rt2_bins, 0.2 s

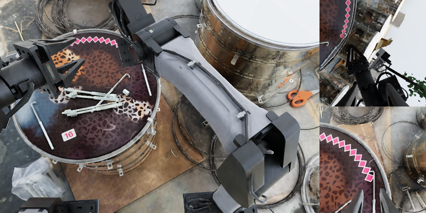R 407 -17 529, 56 13 -82, 21 -98 -1, 27. L 324 111 646, 70 -64 -32, 50 12 86, 44. Camera 35 -46 1038, 37 -3 -93, -6 -100 1

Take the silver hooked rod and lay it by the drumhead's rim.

0 124 127 137 128 129 129 178 128 128 128 128 128 128 133
